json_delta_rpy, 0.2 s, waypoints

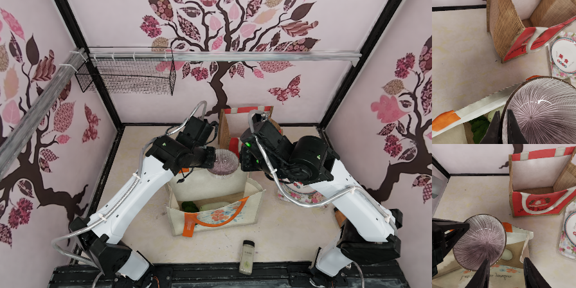R 259 -44 386, 69 22 -69, 15 -98 -16, 39. L 310 81 301, 54 -30 -79, -26 -95 18, 7. Camera -124 68 896, 64 -3 -77, -2 -100 2

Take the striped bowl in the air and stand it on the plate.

{"right": {"position": {"x": 4.3, "y": -4.0, "z": 9.4}, "rotation": {"roll": 2.4, "pitch": -2.0, "yaw": -4.1}, "grip": 0.40}, "left": {"position": {"x": 0.8, "y": -13.3, "z": 36.6}, "rotation": {"roll": -5.0, "pitch": -4.9, "yaw": 0.3}, "grip": 0.00}}
